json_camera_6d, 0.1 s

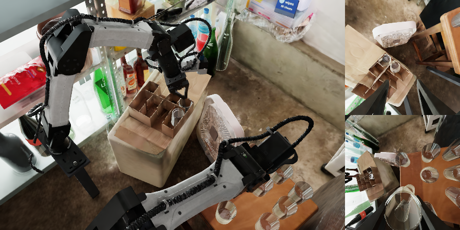R 192 127 742, 21 5 98, 53 83 -16, 50. L 34 -84 961, 37 62 69, 17 69 -71, 56. Camera 960, 0 -56 -83
{"right": {"position": [0.192, 0.127, 0.742], "rotation": [0.820, -0.553, -0.151, 0.531, 0.832, -0.161], "gripper": 0.050}, "left": {"position": [0.034, -0.084, 0.961], "rotation": [0.914, -0.378, -0.146, 0.170, 0.685, -0.708], "gripper": 0.056}}

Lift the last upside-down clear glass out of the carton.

{"right": {"position": [0.205, 0.173, 0.730], "rotation": [0.756, -0.630, -0.180, 0.533, 0.751, -0.391], "gripper": 0.007}, "left": {"position": [0.016, -0.065, 0.996], "rotation": [0.964, -0.258, 0.060, 0.240, 0.755, -0.611], "gripper": 0.056}}
